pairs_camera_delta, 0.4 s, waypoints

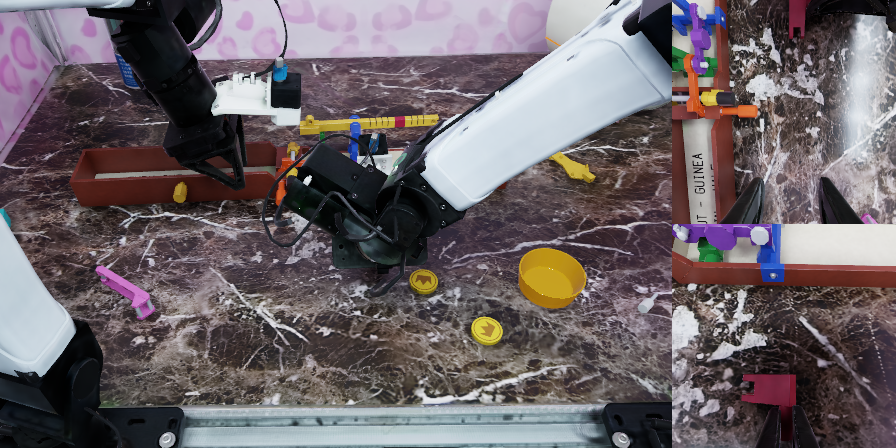R 47 19 696, -1 5 100, 100 -4 1, 7. L -116 -64 648, 36 64 68, 4 72 -70, 37. Camera 540, -2 -70 -72

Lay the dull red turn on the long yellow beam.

R: position x=+16 y=+0 z=+3 rotation rx=+0.3 ry=-0.4 rz=-0.2 grip=-6 | L: grip=+1
